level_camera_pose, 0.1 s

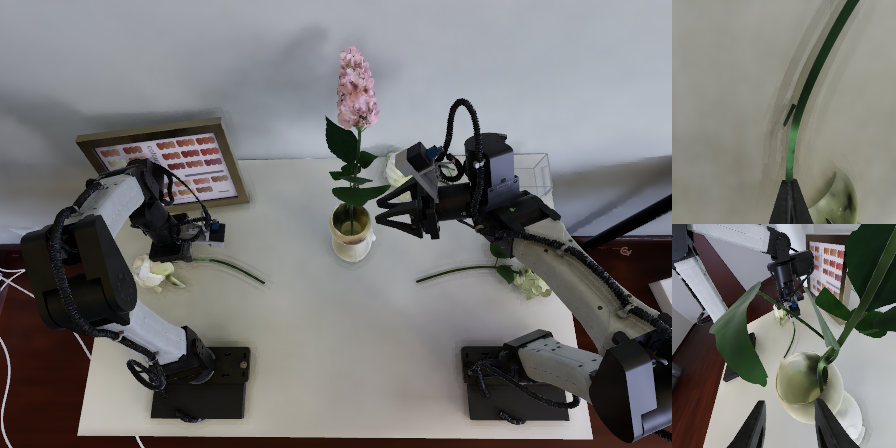R 50 676 249, -96 27 -1, 12 45 89, 35. L -359 882 224, 13 95 -29, 8 -30 -95, 1. Camera 910, -4 95 32, 100 4 0
R513669312404527499512545589035 L410720306513595471508470405001

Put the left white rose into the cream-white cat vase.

R513669312404527499512545589036 L410716306512595473509472404000
